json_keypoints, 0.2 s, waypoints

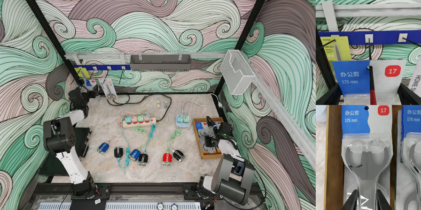R 275 -388 55, 44 5 -89, 8 -100 -2, 29. L 592 407 253, 100 0 -1, 0 -100 -2, 84. Camera -108 -69 883, 64 1 -77, 0 -100 -1
{"right": {"points": [221.9, -394.1, 162.5, 273.3, -363.4, 55.7, 277.2, -411.8, 54.7]}, "left": {"points": [471.7, 407.2, 253.5, 591.6, 355.1, 251.5, 591.7, 459.2, 254.0]}}

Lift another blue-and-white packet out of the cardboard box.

{"right": {"points": [220.3, -393.7, 161.7, 273.0, -366.5, 55.2, 276.2, -409.2, 54.6]}, "left": {"points": [487.7, 406.3, 250.6, 607.2, 355.8, 249.6, 608.1, 454.5, 251.9]}}
